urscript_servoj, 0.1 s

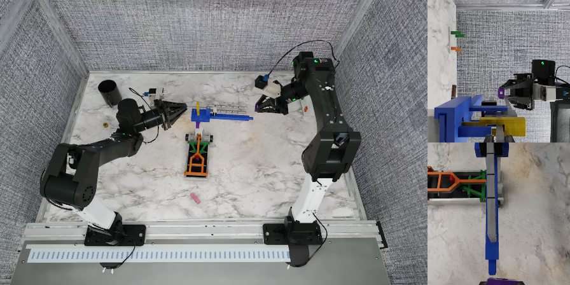R joints 0 112 113 -87 -45 -85, 376 -187 233, 6 71 -70, 100 -7 1, 20. L joints -14 95 45 49 50 -88, 380 71 224, 42 -91 -1, -1 -2 100, 8. Camera -144 -15 923, 48 -2 -87, -1 -100 2
servoj([-0.0047, 1.9502, 1.9678, -1.5176, -0.7938, -1.4798]) # right
rq_move(201) # right
servoj([-0.2493, 1.6605, 0.7806, 0.8536, 0.8739, -1.5389]) # left
rq_move(232) # left

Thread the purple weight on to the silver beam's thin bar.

servoj([-0.0055, 1.9426, 1.9638, -1.5403, -0.8582, -1.5027]) # right
rq_move(255) # right
rq_move(233) # left
